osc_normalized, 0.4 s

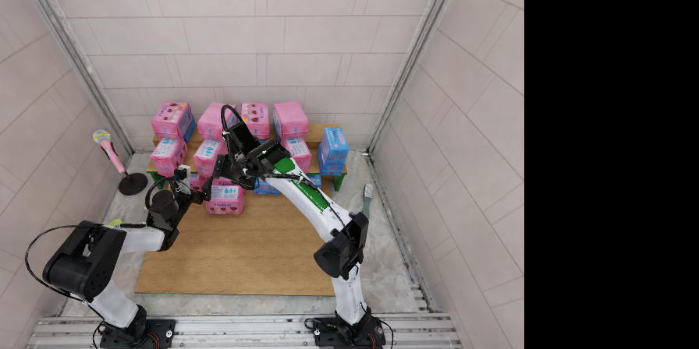R 371 43 276, 40 47 -79, 1 86 52, 81. L 444 164 190, 95 -32 -1, 32 95 0, 93. Camera -105 -59 860, 64 0 -77, -1 -100 -1

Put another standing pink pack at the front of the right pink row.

[0.000, 0.000, 0.000, 0.000, 0.000, 0.000, -0.74, 0.186, -0.061, 0.006, 0.000, 0.000, 0.000, -1.00]
